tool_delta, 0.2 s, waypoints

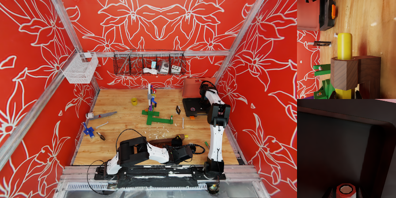R 476 861 631, 26 96 5, 19 0 -98, 31. L 195 823 339, 29 44 85, 6 88 -47, 23. Camera 881, -1 76 65, 100 1 0

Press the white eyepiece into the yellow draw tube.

R501500496500498500499 L500499500499500499490
